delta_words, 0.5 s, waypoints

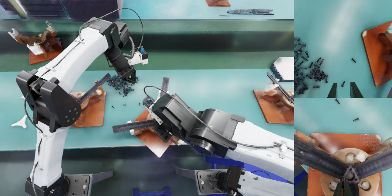R 52 459 144, -33 87 37, 67 -7 74, 5. L -58 460 339, 38 92 -9, 46 -28 -84, 19. Camera 586, 2 88 47, 100 -2 0

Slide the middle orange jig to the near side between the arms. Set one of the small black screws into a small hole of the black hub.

R right 8 down 13 near 12 tipnear 4 ccw 1 tipleft 1 close 5 L left 6 down 13 near 5 tipaway 7 cw 15 tipleft 8 open 1
